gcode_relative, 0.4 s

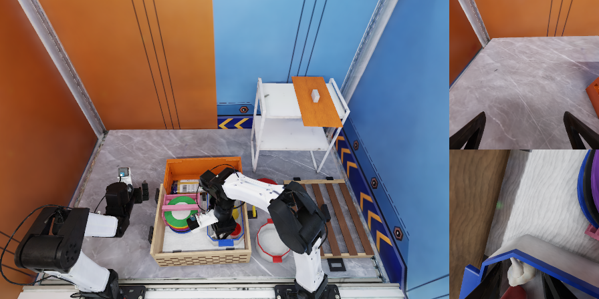R 184 -25 74, -33 17 -93, 90 36 -25, 47. L 383 320 82, 90 16 -41, 13 -99 -9, 97. Camera -140 -52 891, 65 0 -76, -1 -100 -1

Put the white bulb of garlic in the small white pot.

T1 G91 G1 X-0.1 Y0.1 Z0.5 A0.0 B0.1 C0.0 S37.5
